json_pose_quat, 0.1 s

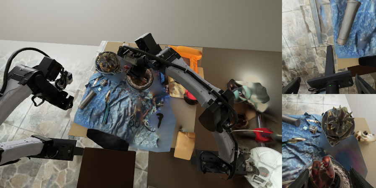R 387 54 160, 21 60 -77, 97 -24 8, 67. L 204 346 138, 0 1 -100, -34 -94 -1, 91. Camera -4 -24 858, 35 3 -94, 8 -100 0
{"right": {"position": [0.387, 0.054, 0.160], "rotation": [0.179, -0.731, -0.592, -0.289], "gripper": 0.067}, "left": {"position": [0.204, 0.346, 0.138], "rotation": [0.004, -0.985, 0.171, 0.003], "gripper": 0.091}}

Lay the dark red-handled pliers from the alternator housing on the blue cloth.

{"right": {"position": [0.382, 0.056, 0.137], "rotation": [0.177, -0.737, -0.594, -0.269], "gripper": 0.068}, "left": {"gripper": 0.092}}
